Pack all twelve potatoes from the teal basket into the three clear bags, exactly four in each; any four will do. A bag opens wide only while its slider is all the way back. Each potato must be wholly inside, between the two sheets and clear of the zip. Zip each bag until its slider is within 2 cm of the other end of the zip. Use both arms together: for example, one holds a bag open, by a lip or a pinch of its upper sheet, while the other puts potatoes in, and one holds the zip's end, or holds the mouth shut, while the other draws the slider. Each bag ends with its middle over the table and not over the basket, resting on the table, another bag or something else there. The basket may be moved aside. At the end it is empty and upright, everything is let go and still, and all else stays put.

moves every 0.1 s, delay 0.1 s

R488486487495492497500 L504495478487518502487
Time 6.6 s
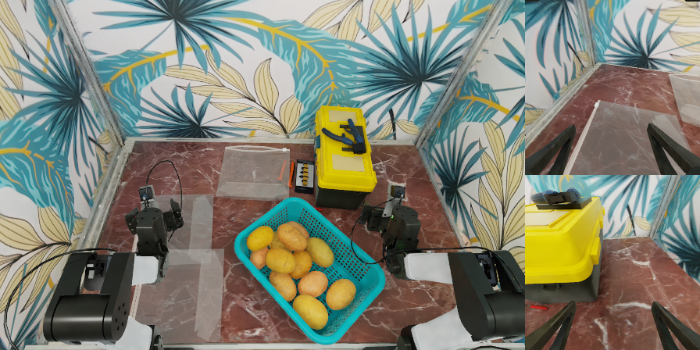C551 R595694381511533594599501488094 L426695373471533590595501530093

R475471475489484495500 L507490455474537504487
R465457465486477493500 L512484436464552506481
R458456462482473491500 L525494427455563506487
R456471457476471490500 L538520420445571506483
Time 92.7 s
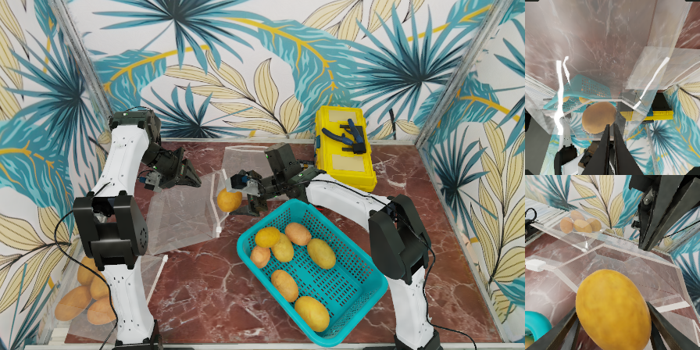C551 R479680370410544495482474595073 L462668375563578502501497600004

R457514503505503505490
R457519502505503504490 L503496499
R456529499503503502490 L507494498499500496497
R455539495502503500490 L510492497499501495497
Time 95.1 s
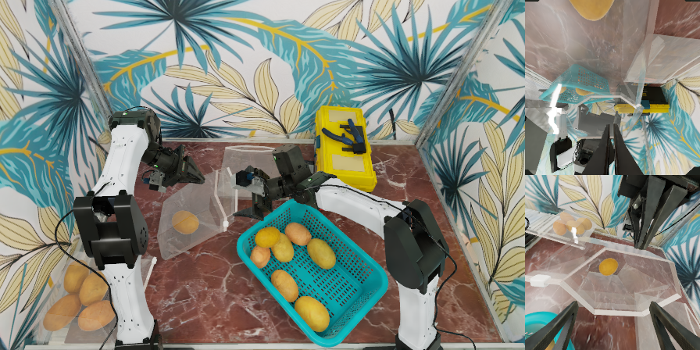C551 R486674367411545504496482598089 L464665376569572503497499600004

R559512446451537482500 L493508494501504509497
R560510449453542481500 L495507494501504508497
R561505451456547481500 L496506494500504506497
R562504452459549481500 L498505495500503504497
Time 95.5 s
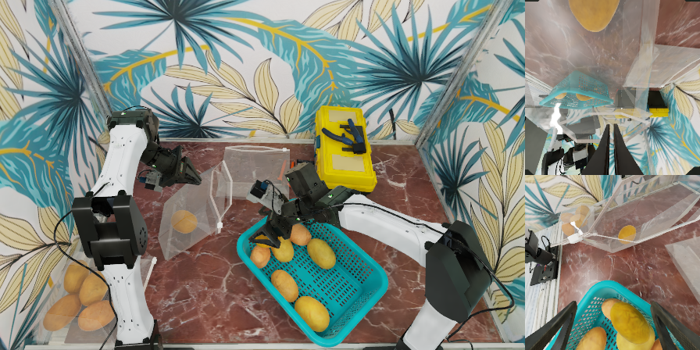C551 R501680350423564506529526592091 L462667376565576503498497600004

R561508454464549482500 L499505496499502502497
R561513455467547482500 L500504497
R559518456473544483500 L500504499
R558520457477541484500 L500503499
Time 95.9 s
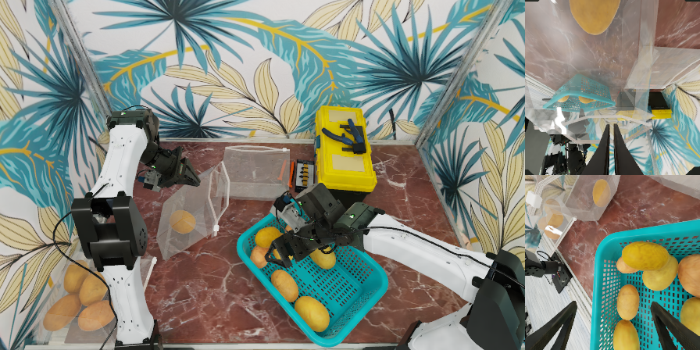C551 R516683334441580510569544557091 L462667375563578503500496600004

R544513471485530489500 L500503500
R529504487492520494500 L500503500
R516497500498512498500 L500503500
R511496501500506500500 L500503500
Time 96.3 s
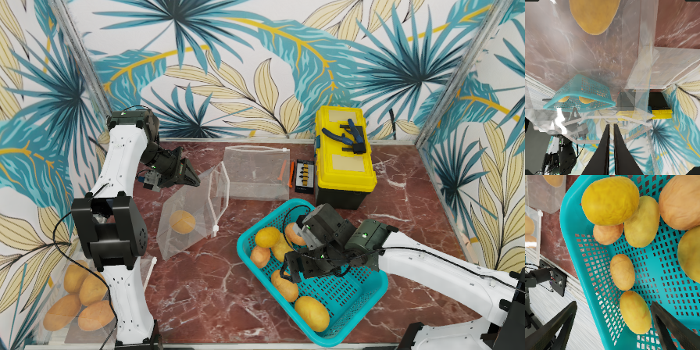C551 R526688325454588510586542529091 L462667375563578503500496600004

R510495500501503500500 L500503500
R509495500 L500502501
R508496500
R506497501
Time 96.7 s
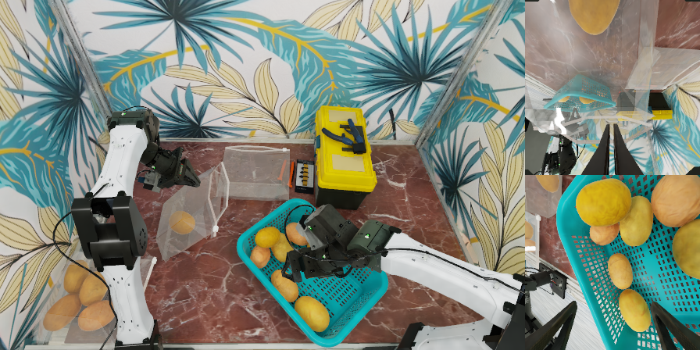C551 R528688325454588512587541527091 L462667375563578502500497600004

R504500500
R502500501
hold
hold
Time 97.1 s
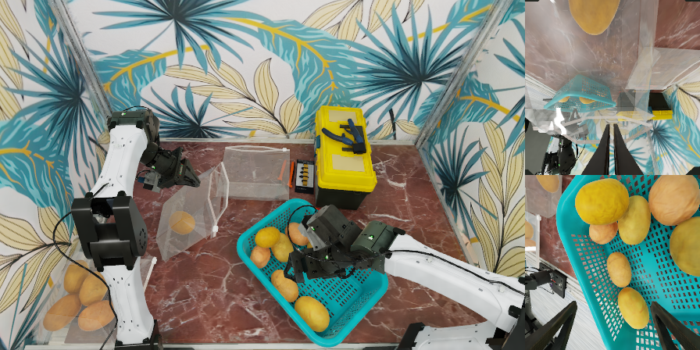C551 R529687325455588512587541526091 L462667375563578502500497600004

hold
hold
hold
hold
hold
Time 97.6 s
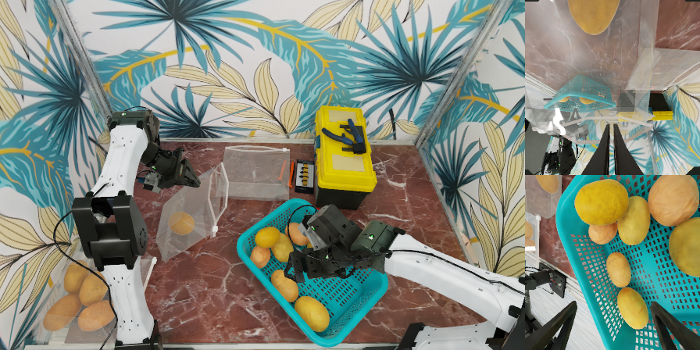C551 R529687325455588512587541527091 L462668375563578501500498600004

hold
hold
R496514502500500501488
R493529503500500501488
R493532503500500501493
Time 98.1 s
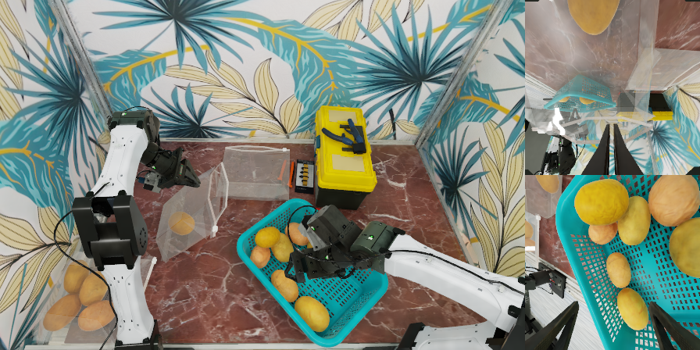C551 R529689325455588512587541527084 L462668375563578501500498600004

R488536505500500501488
R483536508501500502488
R479539509501500503493
R478539509
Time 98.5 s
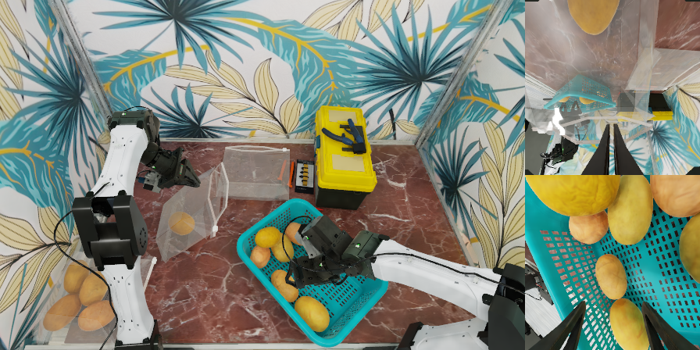C551 R528701325456589511588540526069 L462668375563578501500498600004

R475535509502500503500
R473531508503500504500
R478520506502501504500
R488513503
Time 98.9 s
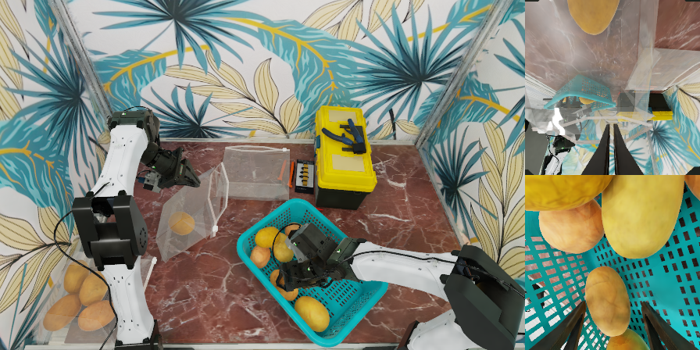C551 R522712327455589511587541527069 L462668375563578502500498600004

R495508501
R497507499
R497507498500501499470
R498507498499500499470
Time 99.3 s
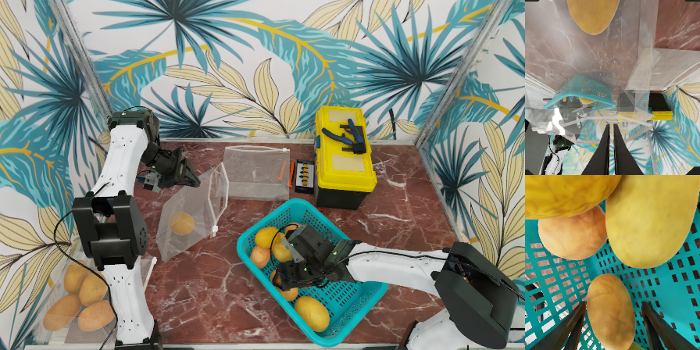C551 R520712328453587513586543527064 L462668375563578502500498600004

R501508497499500498480
R501508497498500498480
R501508497498500498480
R505493496
R509479495
R513464494
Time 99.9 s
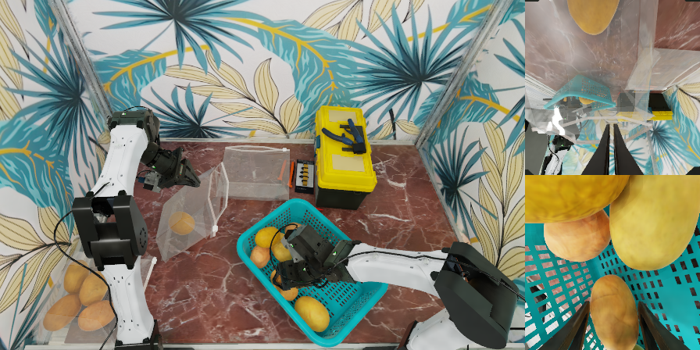C551 R520712328453587513586543527059 L462668375563578502500498600004

R515450494
R513436497
R513430497
R515430496
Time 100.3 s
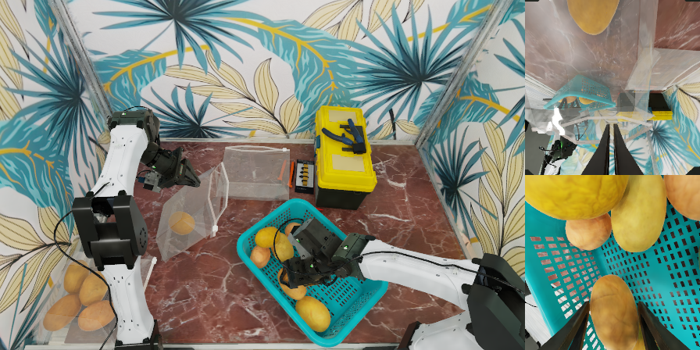C551 R525701326456589512588540526059 L462668375563578502500498600004

R517431494
R513451493
R509469493
R506485493
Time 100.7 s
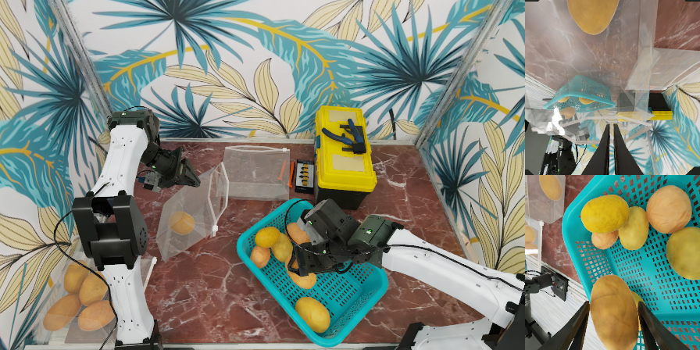C551 R528685327456589514588540526059 L462668375563578502500497600004

R502487495499498502490
R498485499501498504490
R496484500502498505490
R496484501502499505490
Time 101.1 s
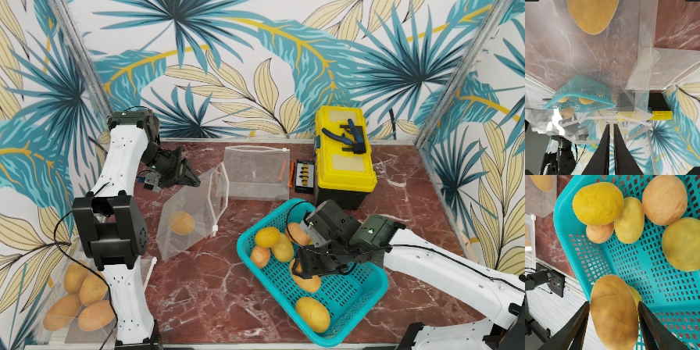C551 R530685325459590511589538525059 L462668375563578502500497600004

R496486502502499505490
R497491501501499503490
R498498500
hold
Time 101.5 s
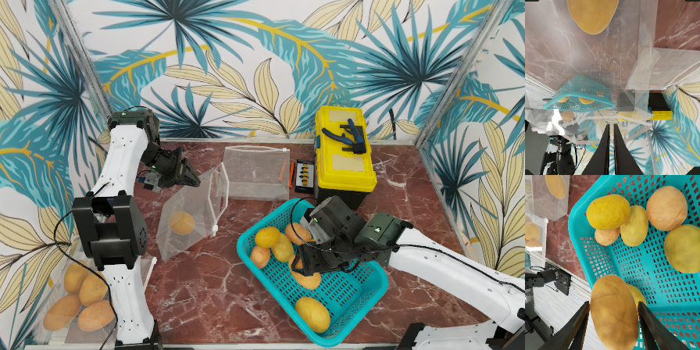C551 R529681325455588512587541527059 L462668375563578502500497600004

hold
hold
R490493512510486504490
R479485524519472509490
R469477536527461513490
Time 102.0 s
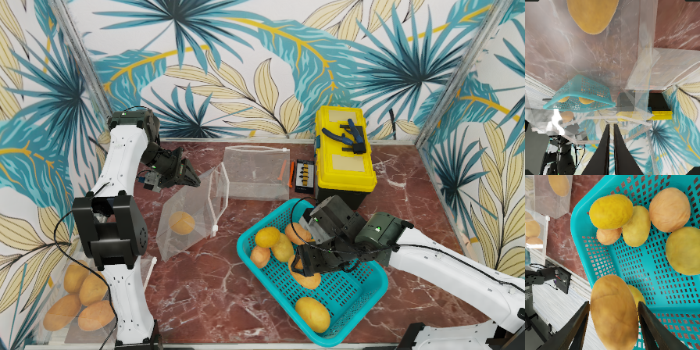C551 R529680326453587512585541533059 L462668375563578502500497600004

R461472543532454516490
R457471544535450517490
R455471543536448518490
R454473542541451517490
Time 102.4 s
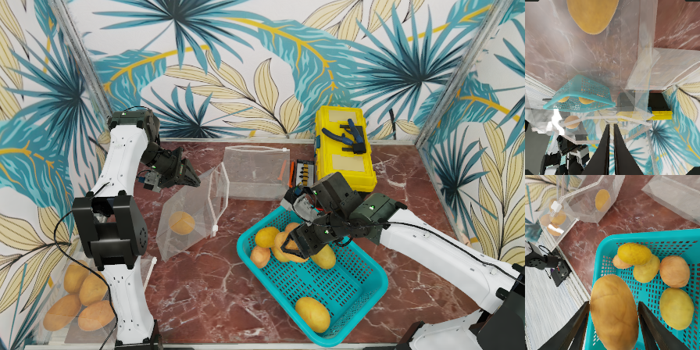C551 R519673339437577511558536573059 L462668375563578502500497600004

R453474542545454517490
R452474543549456517490
R450473548550458518490
R449472552551459519490
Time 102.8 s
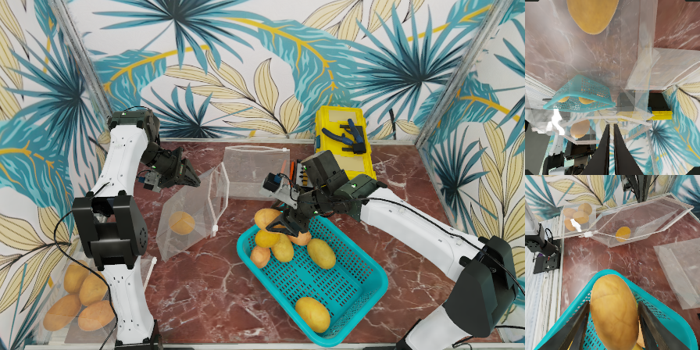C551 R506667352423564508516507598059 L462668375563578502500497600004

R449472552552460519490
R450479545548463518490
R451485537544466516490
R453503521530475512490
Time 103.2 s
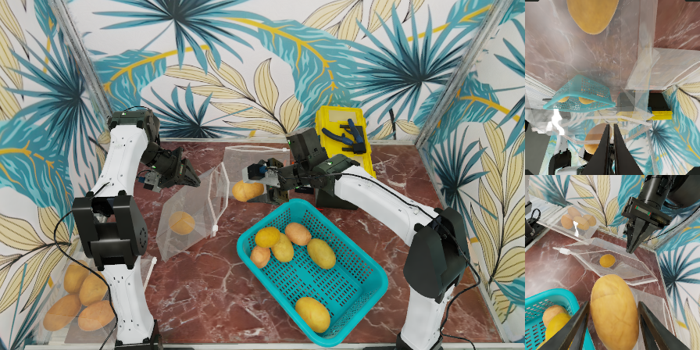C551 R492661369412548504483462591059 L462668375563578502500497600004

R454518510518484508490
R460529503509492505490
R458530500505494504490
R459527502504496504490
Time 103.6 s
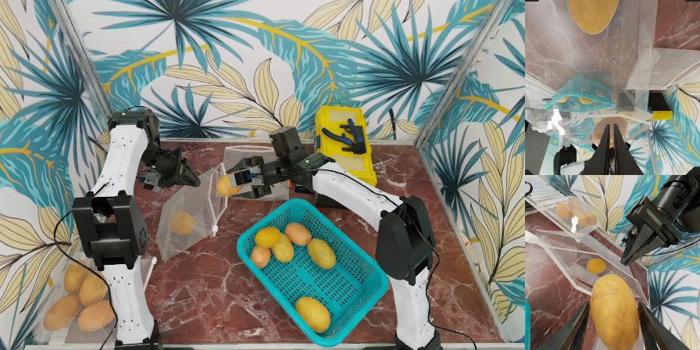C551 R481668374410543499473445579059 L461668375562578502500497600004

R461528506503498504490 L502499499
R461533507 L502499499
R461536508
R460534509
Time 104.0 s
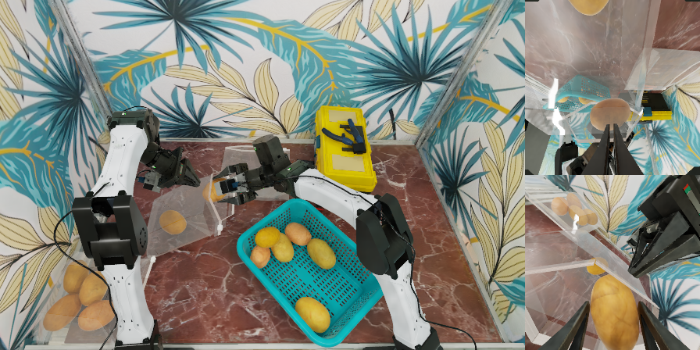C551 R470676375409541496471442577059 L461668375563578502500497600004

R462533511
R474523509500503501490
R483512507501503501490 L502499495
R490504505502504501490 L505498492496500498497
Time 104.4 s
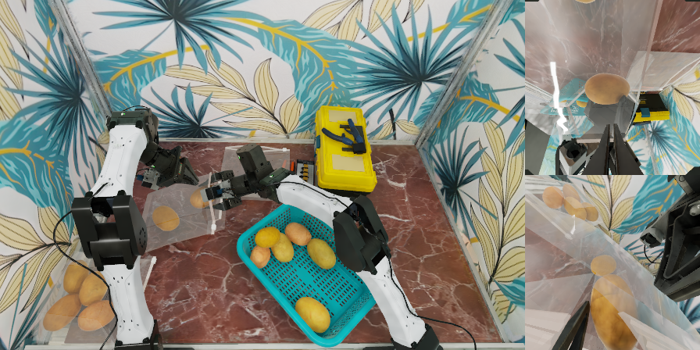C551 R462685376409541494470444577059 L460668377561579505500494600004

R491504505502503501490 L506497492496500497497
R491504505502503501490 L506497492496500497497
R491504505502503501490 L506498492496500498497
R492504504502503501490 L506498492496500498497
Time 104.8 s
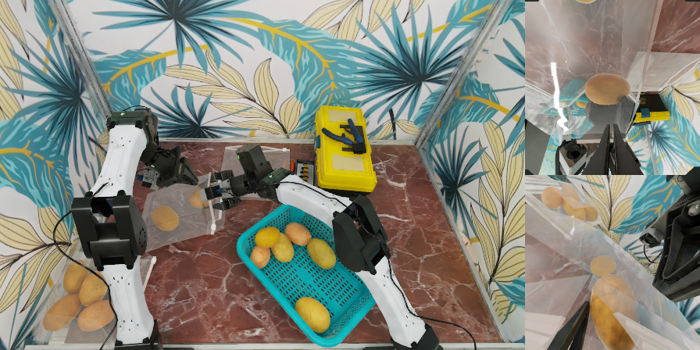C551 R461685376409541494470444577059 L460669377561579505500494600004

R492504504502503501490 L506497492496500498497
R492504504502503501490 L506497492496501498497
R492504504502503501490 L506497492496501498497
R492504504502503501490 L506497492496501498497
R492504504502503501490 L506497492496501498497
R492504504502503501514 L506497492496501498497
R492504504502503501514 L506497492496501498497
R492504504502503501512 L506497492496501498497
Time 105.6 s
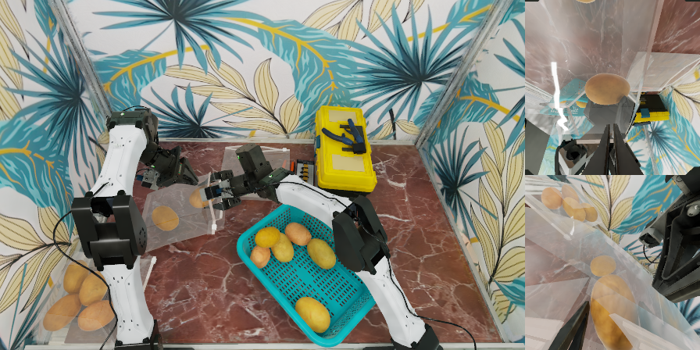C551 R461685376409541494470444578065 L460669377561579506499494600004

R493503505503502501500 L507498488495502498497
R493503505503502501500 L507498488495502498497
R494504505503502501500 L507498488495502497497
R511490502503502501500 L507498488495502497497
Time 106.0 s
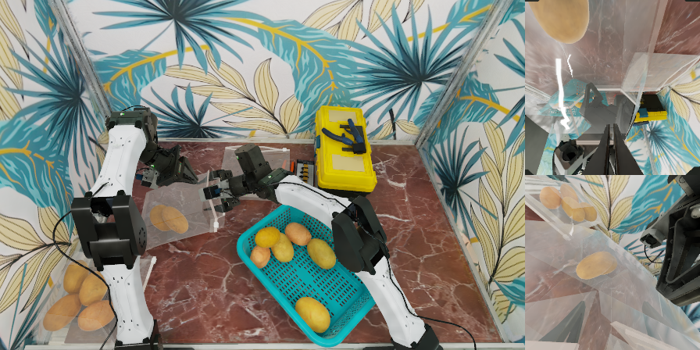C551 R461685376409541495471444578070 L460669378560579507498493600004

R527475498502502501500 L508498488495502497497
R542462495502502501500 L508498488495502497497
R552449493 L505498491496501498497
R558447491 L499499495
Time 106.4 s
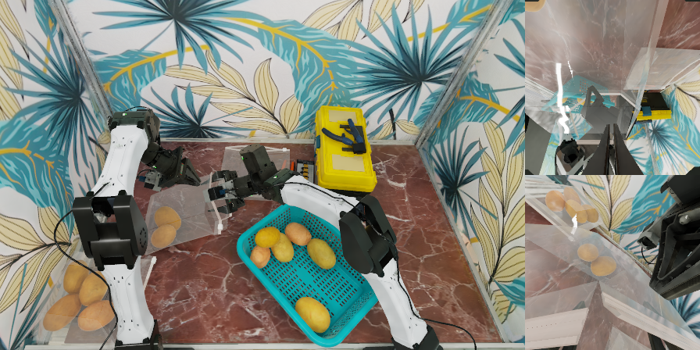C551 R466681374409541496472444578071 L462668376563577503500496600004

R560454484499500500500 L496501498
R560478467486504491510 L494502500500500504497
R559501454472508483509 L494502502501499504497
R561526440460511475513 L493502505503499504497
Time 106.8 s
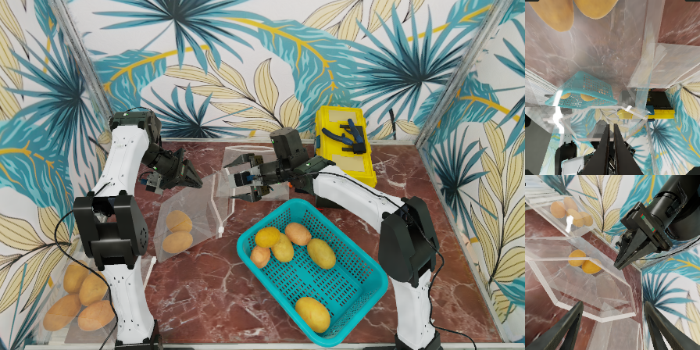C551 R483664373409541502476442578078 L463667374565576500501500600004

R564541435453514470509 L494502506503499504497
R569546432450518467510 L495501506503499503497
R572544430449520465505 L496501506503499502497
R574538427449522462500 L497500506503499501497
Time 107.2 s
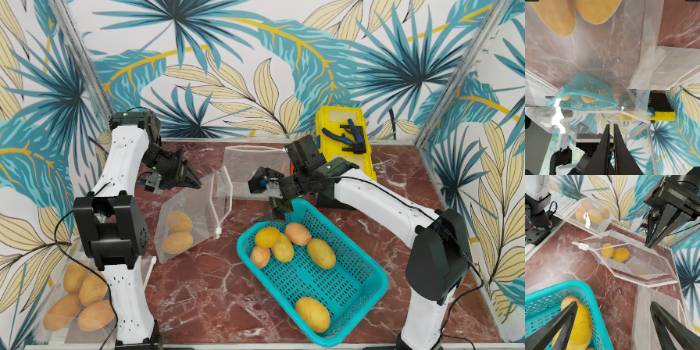C551 R498669358420559495478478595091 L463668374563577499501500600004

R575534425449522460500 L498500506503500501497
R577532423449523457500 L499500506503500501497
R578532421449523456500 L499500506503500500497
R577530421455521459500 L500500506
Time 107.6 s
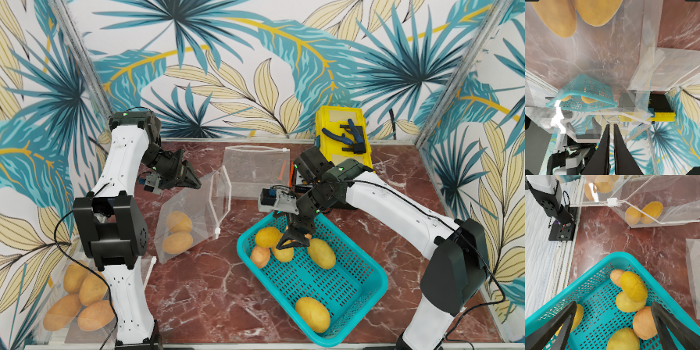C551 R514676342440578482498522598092 L462668373563578499501500600004

R576527422461518463500 L500499505
R573523426466515466500 L500499505
R570520430469514469500 L500499505
R551513448476510477500 L500499504
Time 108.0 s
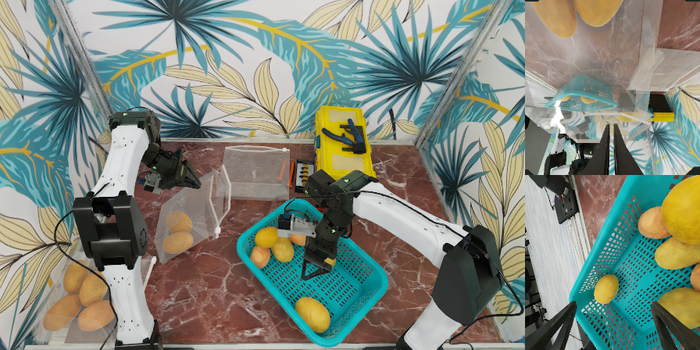C551 R532685325461585464524547585092 L462668374563578500500500600004

R535506462483506484500 L500499504
R522499475488504490500 L500500503
R518498478490502492500
R518498477490502493500
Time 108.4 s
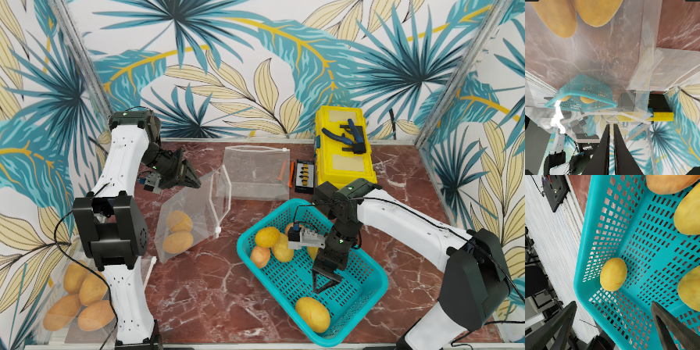C551 R538688320468585459535551579092 L462668374563578500500500600004

R517497477490502493500
R515497480490501494500
R511497485492501495500
R508498490494500497500
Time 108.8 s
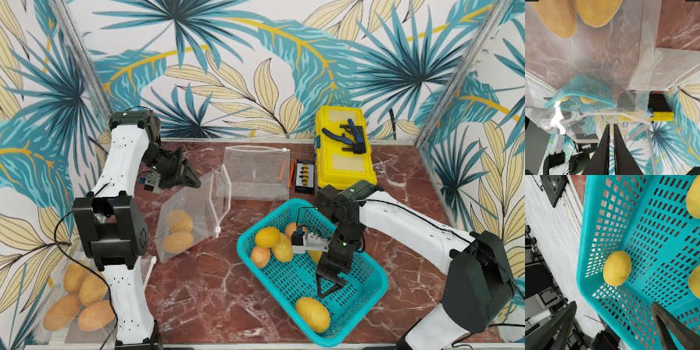C551 R541688316471584455538553576092 L462668374563578501500499600004

R504499493496500498500
R502499496
hold
hold
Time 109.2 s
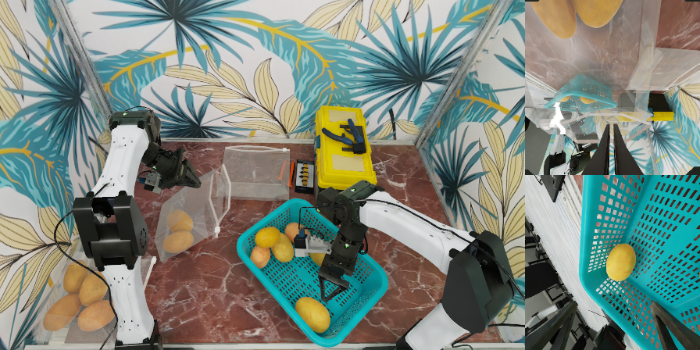C551 R543687314473583452540555573092 L462668374563578501500499600004

hold
hold
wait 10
R497515497500501501491 L500496499500499498497
R495529493501501500491 L500492499501498496497
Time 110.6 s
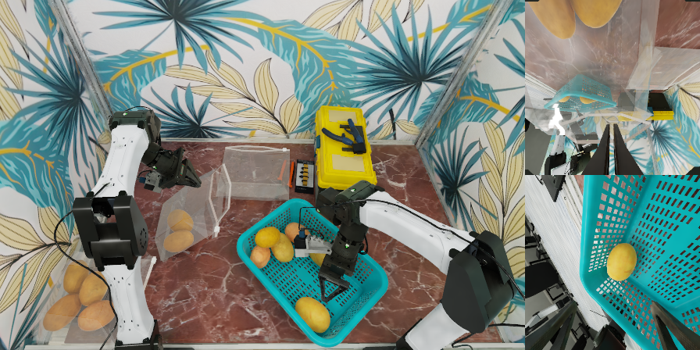C551 R543688314473583451539556573091 L462668375563578501501498600004

R495531493501502500495 L500491499501498496497
R491532495503502501492 L501488499502497494497
R487534496504503502492 L502484498502497493497
R486537492503502502495 L502481497503497492497
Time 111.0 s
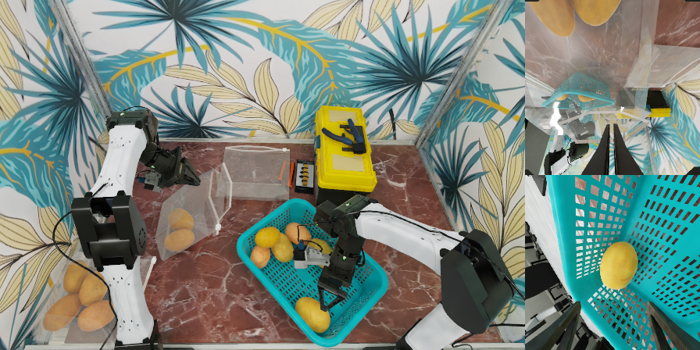C551 R543698310474582450541557571079 L462667376566575503499496600004

R484536491503502502500 L502478495503496491497
R482534491503502502500 L503480494502497493497
R482533491503503502500 L503482493501498495497
R486524496502503501500 L504485492500499496497
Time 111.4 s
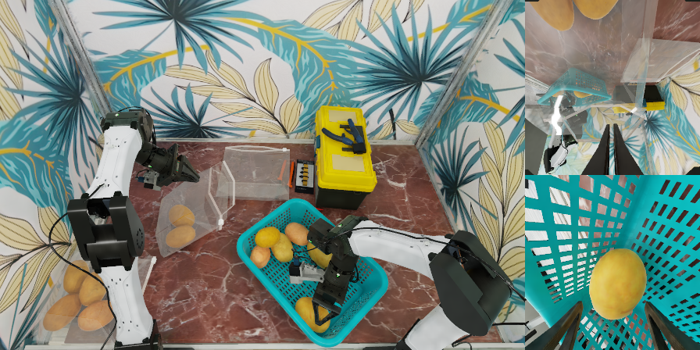C551 R541708304473583451540556572077 L461665377569572508496493600004

R489514501502503501500 L504486492500499497497
R491506505501503501500 L504487492499499497497
R494504503 L503487492499499497497
R496504501500501499469 L503488492499499498497
